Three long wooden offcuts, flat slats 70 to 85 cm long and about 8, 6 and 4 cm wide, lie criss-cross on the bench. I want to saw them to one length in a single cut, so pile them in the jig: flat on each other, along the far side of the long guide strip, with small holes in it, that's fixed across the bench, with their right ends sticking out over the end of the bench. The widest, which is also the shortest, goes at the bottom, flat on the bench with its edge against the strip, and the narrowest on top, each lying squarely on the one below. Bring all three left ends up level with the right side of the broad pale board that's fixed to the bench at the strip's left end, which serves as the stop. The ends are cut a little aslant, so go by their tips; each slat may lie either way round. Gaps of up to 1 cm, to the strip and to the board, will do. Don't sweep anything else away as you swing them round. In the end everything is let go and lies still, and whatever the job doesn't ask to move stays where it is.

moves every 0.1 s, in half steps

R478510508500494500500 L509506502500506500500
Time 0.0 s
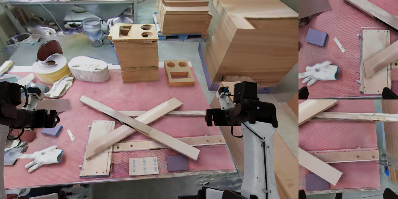C550 R573639344499585553600499505095 L397643337500587549600498504095

R457520514497486500500 L516514505503510500500
R437532521497480500500 L526522509503516500500
R427536526497478500500 L533522514507520501500
R426538530497478500500 L536514519513522500500
R450526526499486502500 L526504516513516500500
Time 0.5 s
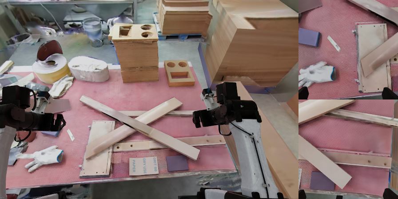C550 R560645347490586550598499521095 L402649337504588547600498496095

R450526526499488502500 L526502519513518500500
R442530527499486502500 L529506521513520500500
R425536529497478500500 L536514519511524499500
R445530523499486502500 L529508516511518499500
R447528524499486502500 L527504517514518499500
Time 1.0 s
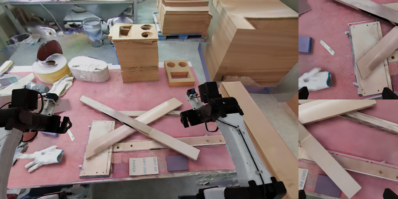C550 R549651351484587546594500533095 L407653339509587548599497486095

R441530524500484500500 L532504518514520499500
R423536530497478500500 L536510519514524499500
R443532523497484500500 L530506517511518499500
R444530524497484500500 L529506518513518497500
R440528523499482502500 L533506519513520497500
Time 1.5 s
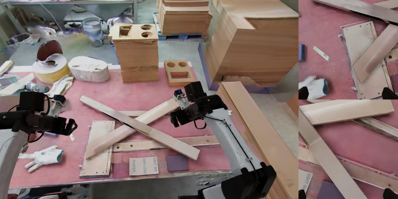C550 R537657355479588542590500544095 L411657341514586549597497476095

R423536528497476500500 L536512519513524497500
R441528522499482502500 L530506517513520497500
R437522523502480501500 L530504517513520497500
R433516525503478503500 L534506518513520497500
R416524530500472503500 L540510517513524497500
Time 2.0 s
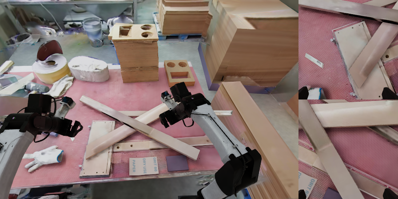C550 R525664359476590537584500555095 L417661343520585549594497466095

R434518524500478503500 L531506515511518496500
R434518524500478503495 L530504517514520496500
R430516523502476504495 L532508518514520496500
R415522528500472503500 L539514519511524496500
R432520520500476503500 L533506517511520496500
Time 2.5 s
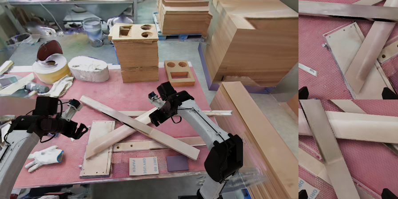C550 R512671364472590532575500566091 L422665344526583548590497456095

R432520520499476502500 L533506519511520496500
R429520520499474502500 L534514518509522495500
R414524526497470503500 L539522519509524495500
R434524511496476502500 L533516517507520495500
R436528509496476502500 L534514518509520495500
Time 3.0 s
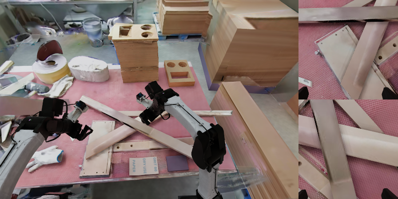C550 R500677369468591527565500576091 L426669346532582547585497447095

R433526512496476502500 L536514519509522495500
R418530518496472502500 L540520520509524495500
R437530508494476501500 L533514517507520495500
R449540499491480498500 L533514517508520494500
R458542497493482499500 L531512515508520494500
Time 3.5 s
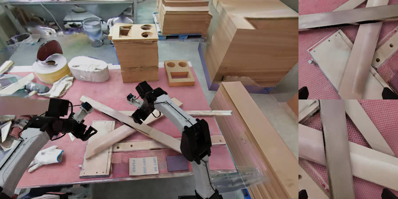C550 R489682374465591523556500583091 L431673348538581545579498439095

R458542501494484501500 L533514514508520494500
R459542500494484501500 L531514513507518495500
R460534501496486502500 L530510511507516495500
R469518500497490503500 L522504511507512495500
R474514500497492503500 L519504508507510495500
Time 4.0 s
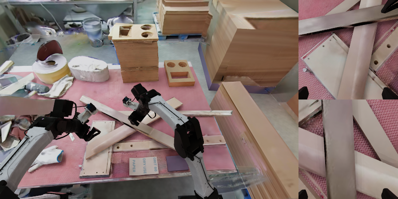C550 R484689375465592519551501586091 L434675350542579544574498433095

R477514499497494503500 L518504507504510495500
R477518499497494503500 L518504507504510495500
R477522497497494503500 L518504507504510495500
R477522497497494503500 L518504507504510495500
R477522497497494503500 L518504507504510495500
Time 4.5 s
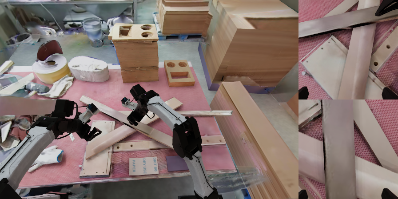C550 R482691376465591520550501586091 L436676350543579544572498431095

R480524496496494502500 L516506505504510495500
R484520495496494502500 L515504504503508497500
R485514493496494502500 L513502503501508496500
R485506493496494502500 L513500503501506496500
R485506493496494502500 L510498503503506497500
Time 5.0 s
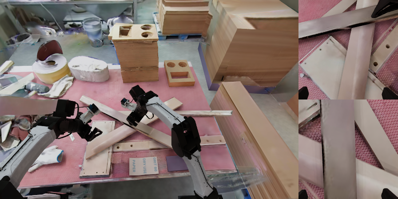C550 R481693377465591520550501587091 L436677351544579542571498430095

R486506491496494502500 L510496503504506495500
R490508490496494502500 L510496503504504495500
R490510487494496501500 L510496503504504495500
R490508490494496501500 L510496503504504495500
R490510490494496501500 L510498500503504497500
R490510490494496501500 L510498500501504496500
R490510490494496501500 L510498500501504496500
R492510488494496501500 L509498502501504496500
R490508490494496501500 L509498502503504497500
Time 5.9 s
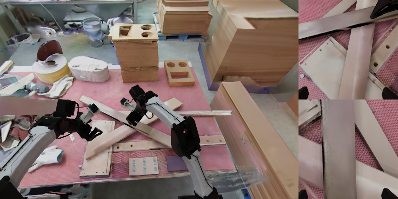C550 R480693377464591520549501587091 L437677351544579543571498430095

R493508489494496501500 L509498502501504496500
R495506491 L509498502501504496500
R495506491 L510498500501504496500
R495506491 L509498502501504496500
R495506491 L509498502501504496500
R495504491 L509498502501504496500
R495504491 L509498502501504496500
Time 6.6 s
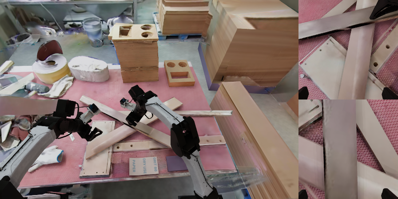C550 R480693377464591519549501587091 L437677351544579543571498429095

R498504490 L509498502501504496500
R499504492 L507498501
R499504492 L506498502
R499504492 L503496503
R499504492 L503498503
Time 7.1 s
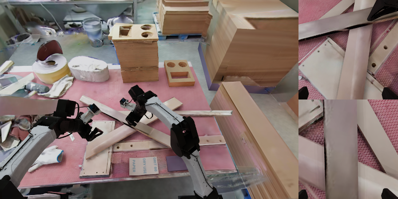C550 R480693376464591518548502587091 L437677351546578542570497429095

R499504492
R496522489
R493540489496496499500
R493554489
R492560494
R494552498
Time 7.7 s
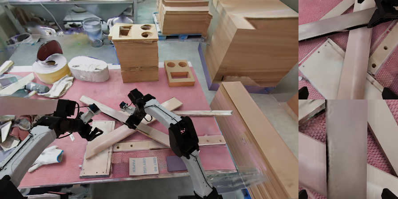C550 R479700374465592515547503588091 L438677351546578542570497429095

R493542502
R493532505
R493528505
R495526503
R497526500
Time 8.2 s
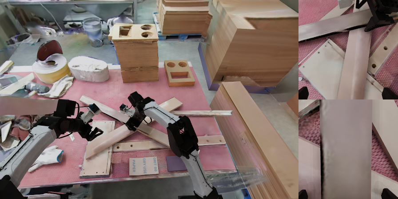C550 R479705375464592516547503588090 L438677351547578542570497428095

R498522499499498502460
R498518499499498502460
R498514499499498502460
R498514496499500502460
R498514496499500502460
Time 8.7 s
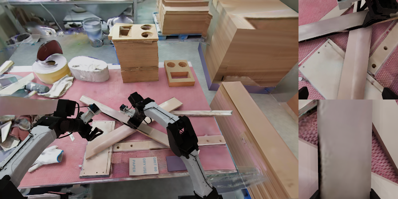C550 R479705375464592516547503588056 L438677351547578542570497428095

R500514497497500500460
R495484503503500505490
R491456511508500509490
R490450512510498510490
R488422518514498514490
R485392524519500518490
R483370527522500521490
R502350533523500522490
R499356533526500522490
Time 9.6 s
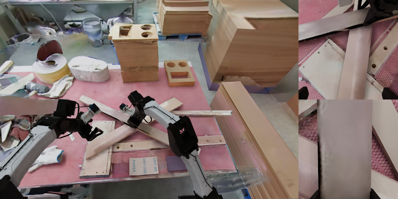C550 R479702375464592516546503589056 L438677351547578542570497428095

R514346530526498522490
R512360530525500520490
R509372530525500520490
R527382533526498519490
R550388533524496517490
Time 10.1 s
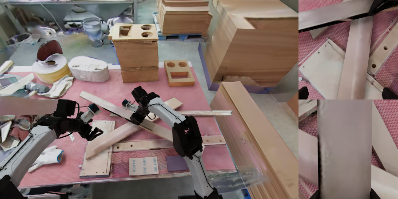C550 R484695376463591518545501589056 L438677351547578542570497428095

R573390534526496516490
R560398531524498515490
R560404528524496515490
R558408527523494513490
R568410522524490512490
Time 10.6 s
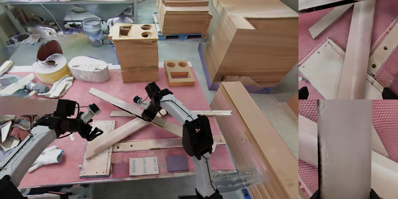C550 R499691380463591519545499589056 L438677351547578542570497428095

R549410519523490513490
R559412523524492512490 L511504506503502500500
R565414522524494512490 L523510513
R573418518522492511490 L532514518503504497500
R557420516521494509490 L523514516
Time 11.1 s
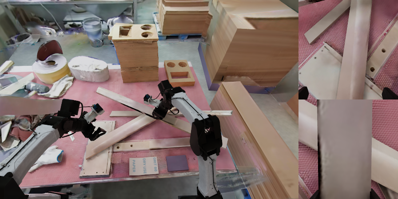C550 R514689382464591520544498590056 L442678352549577541567498426095

R560420518521492509490 L531520525503498497500
R563420515521492509490 L546522532504500495500
R572420513521490509490 L561528539505502494500
R556420510521492509490 L543524535505498497500
R562422509521492509490 L542520540508496496500
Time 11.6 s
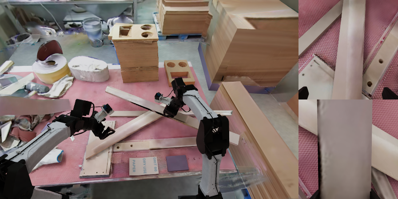C550 R529687385465591520542496591056 L452683357553575539563496422095

R565424509519492508490 L547518544508496496500
R573424508519490508490 L558524550508498496500
R555424509519492508490 L543518543505496497500
R560420513521492506490 L545506550509496495500
R561416517522492508490 L551496557514496493500
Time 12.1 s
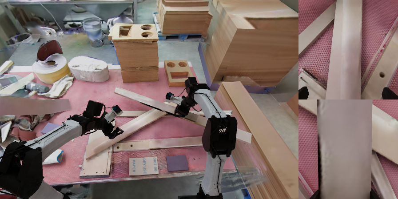C550 R544686385465592519541496591056 L463690361555574537560495420095

R572416520522490508490 L562500563516498493500
R551428516519492508490 L549502551512498495500
R558438514516492505490 L546504551512498495500
R561450511513492506490 L552502556512498495500
R571456511511490506490 L563506562512498492500
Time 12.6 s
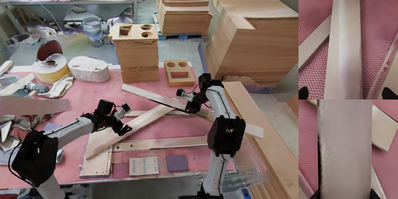C550 R558680387465591522538492592056 L474695368559571538557496418095

R551458511511492506490 L550504549511498493500
R549460509511494506490 L543506545509496495500
R537460505511494506490 L537502546509494495500
R533458507511492506490 L539502550508494496500
R526460506511492506490 L534506543507494498500
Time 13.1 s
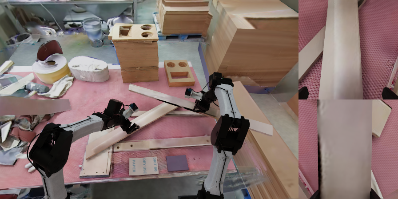C550 R569679389466591522536491593056 L484699374561569537555496417095

R522460508511494506490 L526504537507494498500
R517464504509496508490 L519502534507492498500
R513464503509498508490 L516500531507492498500
R507464501509498508490 L513498531506494499500
R506464502509498508490 L514498530506494499500
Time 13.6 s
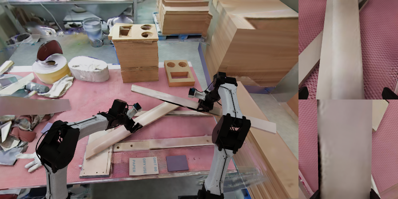C550 R574679389466592521534491594056 L488702377562569538555497417095

R506462505511498509490 L513498529506494499500
R508464506511498509490 L513502526504494498500
R506464505509500508490 L509502523503494500500
R502464504509500508490 L505496522504492498500
R497464503509500508490 L502492520506492499500
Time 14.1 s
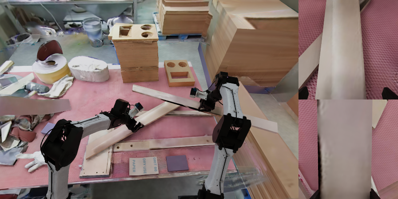C550 R576678390466591521534491594056 L489704378562569538555497417095

R496464502509500508490 L500490518506494499500
R495464503509500508490 L499492517506494499500
R496464505512500507490 L499492517503494500500
R496464505512500507490 L499492517503494500500
R496464505512500507490 L499492517503494500500
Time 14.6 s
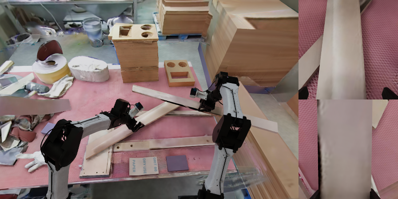C550 R576678389465592521533491594056 L490703379562568539555497417095

R496466505509500508490 L499494514503494500500
R495464503509500508490 L499496514503494500500
R496464505512502507490 L497498513
R496464505512502507490 L498496512
R495466503512502507490 L498496512
R496464502509502508490 L498496512
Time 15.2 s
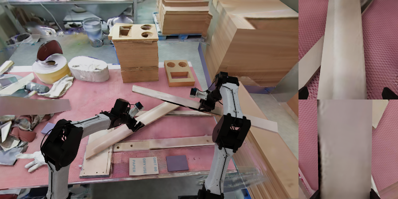C550 R576679389465592520533492594056 L490703379562568539556497417095

R494464501509502508490 L498496512
R496462502512502507490 L498496512
R496462505512502507490 L498496512
R496462505512500507490 L500498510
R496462502512500507490 L501498506
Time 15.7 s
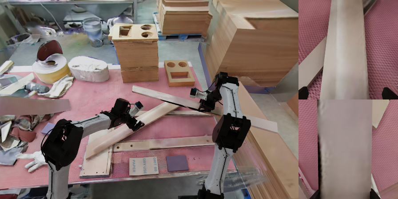C550 R576679389465592520533492594056 L490703380561568541557498418095

R495462503512502507490
R495462503512502507490
R496462502511502509490
R496462502511502509490 L500516503
R496462502512502507490 L500532503
R495462503512502507490 L499544502
R495462503511502506490 L497550497
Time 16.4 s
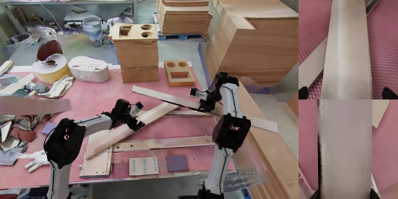C550 R576679389465592520533492594056 L490706382561567542557498418095

R496460502511502506490 L495548493
R496460502512500507490 L496542492
R496460505512500507490 L496534492
R496460505512502507490 L495530493
R496460505512502507490 L494530492
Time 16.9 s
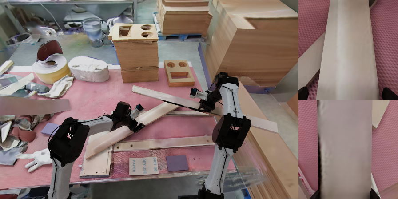C550 R576679389465592520533492594056 L491710382562567542557499418095

R495460506512502507490 L493532489
R495460506512502507490 L493528486497500503460
R495460506512502507490 L493524486497500503460
R496460505512502507490 L492518491497498503460
R495460506512502507490 L491518492497498503460
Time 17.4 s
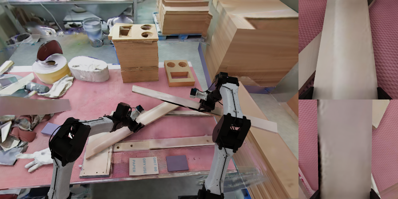C550 R576679389465591520533492594056 L491712382562566542557498418077

R496462505513500506490 L491518492497498503460
R498462506512500505490 L497484500505500497490
R499462504512502505490 L506448508512502492490
R497462503512502505490 L513406516520502488490
R498462506512502505490 L519364521528504482490
R497462503512502505490 L519354521528502482490
R497462503511502506490 L516356521528502482490
R497462503511502506490 L519360524528502482490
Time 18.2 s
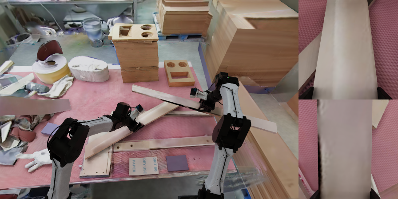C550 R576679389464591520533492594056 L491710381562567541557498418077

R497462503509502505490 L520356526531504481490
R497462503512500505490 L521362525528504482490
R499464504512500505490 L521366525531504481490
R497468503510502503490 L521366525531504481490
R497468503509502505490 L521368525531504481490
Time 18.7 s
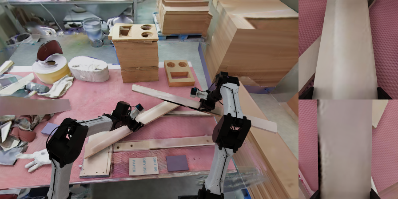C550 R576678390464591521533491594056 L490709381561567541557498418077

R497468500509502505490 L520370526531504481490
R497468500509500505490 L521370525531504481490
R497468500509500505490 L523370526531504481490
R497468500509500505490 L523368526532504480490
R497468503509502505490 L521368528532504480490
R497468503510502503490 L521368528532504480490
R497468503510502503490 L545364521532510480490
R497468503509500505490 L546364520532510480490
R497468500509500505490 L542364521532510480490
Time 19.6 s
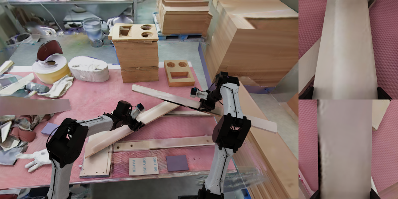C550 R576678390464591521533491594056 L492707381562567541556498417077

R497468500509500505490 L558370514531514481490
R497468503509502505490 L578370509529520480490
R497468503509502505490 L574372511529518480490
R497468503509502505490 L589380505529524480490
R497468503510500503490 L592398498525526482490
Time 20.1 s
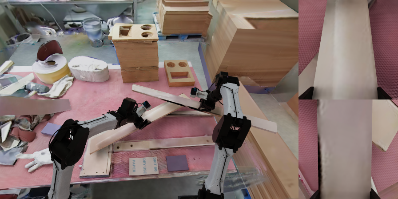C550 R576678390464591521533491594056 L502699381567563540551501414077

R497468503510500503490 L575414500521524484490
R497468503510500503490 L583424493518526484490
R499468502510502503490 L591430489517530486490
R499468502507502504490 L604428490517532486490
R497470500507500504490 L589424490518528484490
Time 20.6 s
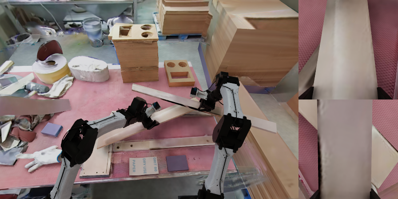C550 R576678390464591522533491594056 L516699379571563532540502408077

R497470500507500504490 L591424484515530484490
R497472500507500504490 L591424484515530484490
R497472500507502504490 L604426487515532484490
R498472499507502504490 L581428489514528483490
R498472499507500504490 L586428480513530485490
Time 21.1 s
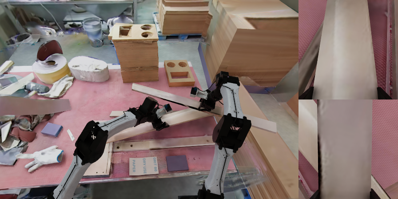C550 R576678390464590522533491594056 L531700376574563522528502404077

R497472500507500504490 L590428475511532483490
R497472500509500502490 L601424477512534482490
R497472500507500504490 L579424479512528482490
R497472500507502504490 L563444477511526483490
R497474500507502504490 L553464479510524485490
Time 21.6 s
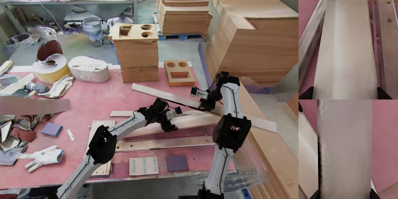C550 R576677390463590522533491594056 L544702372576563513516501401077

R497474500509500502490 L546476488511520483490
R498474499507500504490 L534480497511516483490
R497474497506500502490 L524470499511512483490
R497474497506500502490 L523456503512510479490
R497474497507500504490 L510460500511510480490
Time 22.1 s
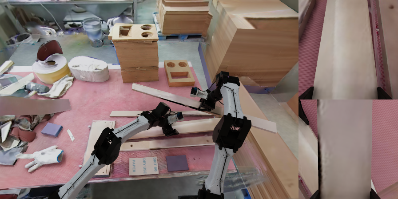C550 R576677390463590522533491594056 L546712371575566509512500401077

R497472500509500502490 L496470499510508485490
R497474500507502504490 L499454502511508483490
R497474497506502502490 L500500500500500500490
R497474497506500502490 L500500500
R497474497506500502490
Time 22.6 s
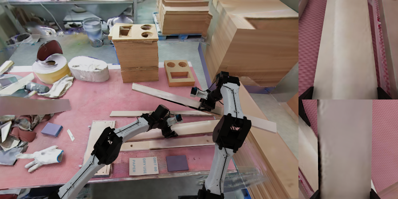C550 R576677390463590522533491594056 L545716370575565509512499401077

R498472499507500504490
R497472500509500502490
R497474500509500502490
R497474500507502504490 L490498500
R497474497506502502490 L483498499
